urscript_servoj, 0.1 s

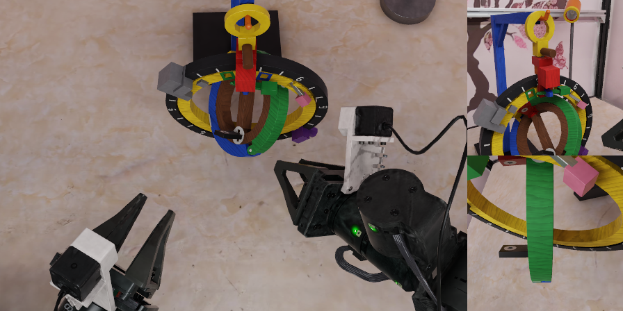R joints 50 54 38 -12 9 47, 232 -76 227, 69 56 -46, 23 -77 -60, 36. L joints -86 41 18 37 -54 12, 154 81 303, 85 -50 15, -50 -86 -1, 28. Camera -6 -1 845, 39 0 -92, 0 -100 0
servoj([0.8663, 0.9459, 0.6678, -0.2098, 0.1496, 0.8181]) # right
rq_move(158) # right
servoj([-1.4936, 0.7158, 0.3093, 0.6524, -0.9393, 0.2068]) # left
rq_move(179) # left

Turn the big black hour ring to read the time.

servoj([0.8673, 0.9411, 0.6684, -0.2083, 0.1539, 0.8093]) # right
rq_move(178) # left
